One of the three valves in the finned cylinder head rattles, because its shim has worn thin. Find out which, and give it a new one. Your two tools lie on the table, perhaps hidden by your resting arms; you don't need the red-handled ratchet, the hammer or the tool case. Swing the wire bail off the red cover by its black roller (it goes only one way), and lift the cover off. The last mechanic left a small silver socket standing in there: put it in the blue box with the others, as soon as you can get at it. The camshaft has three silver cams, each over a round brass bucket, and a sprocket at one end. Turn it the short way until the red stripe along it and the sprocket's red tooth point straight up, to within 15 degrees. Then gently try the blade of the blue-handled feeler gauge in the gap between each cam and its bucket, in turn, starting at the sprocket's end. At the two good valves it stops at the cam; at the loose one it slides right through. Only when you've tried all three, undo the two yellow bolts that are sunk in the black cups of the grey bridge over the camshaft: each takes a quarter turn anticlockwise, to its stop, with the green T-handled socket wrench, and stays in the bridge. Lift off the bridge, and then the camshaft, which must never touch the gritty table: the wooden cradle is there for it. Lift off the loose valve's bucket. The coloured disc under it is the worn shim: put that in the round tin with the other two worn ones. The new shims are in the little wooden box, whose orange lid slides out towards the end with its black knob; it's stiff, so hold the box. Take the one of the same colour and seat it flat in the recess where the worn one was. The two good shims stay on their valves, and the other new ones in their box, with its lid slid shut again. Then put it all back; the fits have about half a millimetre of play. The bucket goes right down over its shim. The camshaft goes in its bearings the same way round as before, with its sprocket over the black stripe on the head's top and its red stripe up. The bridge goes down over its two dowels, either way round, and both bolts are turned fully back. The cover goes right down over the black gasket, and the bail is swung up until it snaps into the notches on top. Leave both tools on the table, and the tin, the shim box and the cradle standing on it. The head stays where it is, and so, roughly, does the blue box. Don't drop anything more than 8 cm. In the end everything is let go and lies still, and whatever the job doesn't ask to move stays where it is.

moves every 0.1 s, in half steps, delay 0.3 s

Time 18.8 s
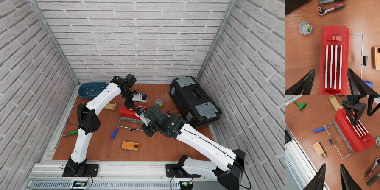C551 R505668328454580538564500577032 L493682372541591499479508403064

L500504497
L499502499
hold
hold
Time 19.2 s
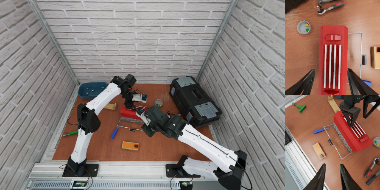C551 R505667328454579540565499576032 L493683371540592498478507403064

hold
L499512501497500503500
L500520500
L500526500496500504500
L501518501
L504514504499500501500
L504514504499500501500
